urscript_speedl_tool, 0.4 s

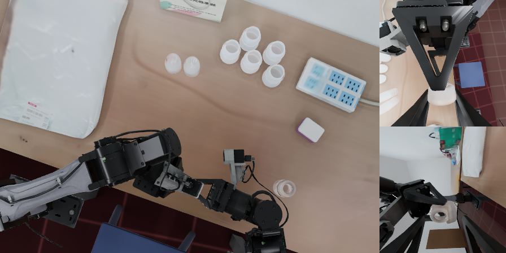R 1 1156 -27, -92 2 39, -1 100 -6, 71. L -34 1149 -17, 48 84 -25, -41 -4 -91, 44. Camera 1412, 0 100 9, 100 0 0

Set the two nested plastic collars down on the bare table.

speedl(in_tool([0.000, 0.000, 0.002, 0.00, 0.00, 0.01]), a=5) # right
rq_move(54) # right
speedl(in_tool([0.000, 0.000, 0.000, 0.00, 0.00, 0.00]), a=5) # left
rq_move(163) # left
